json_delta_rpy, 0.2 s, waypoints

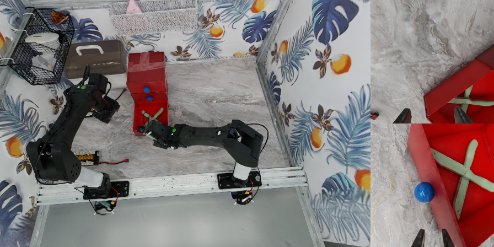R 225 56 82, 49 34 -80, 86 -36 37, 17. L 309 258 153, 22 -2 -98, 80 -57 19, 48. Camera -147 -48 909, 45 -3 -89, -7 -100 -1

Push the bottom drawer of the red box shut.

{"right": {"position": {"x": 0.2, "y": -1.3, "z": -3.5}, "rotation": {"roll": 17.2, "pitch": 4.0, "yaw": -20.5}, "grip": 0.12}, "left": {"position": {"x": -0.2, "y": 0.0, "z": 0.0}, "rotation": {"roll": 0.1, "pitch": 0.1, "yaw": 0.0}}}
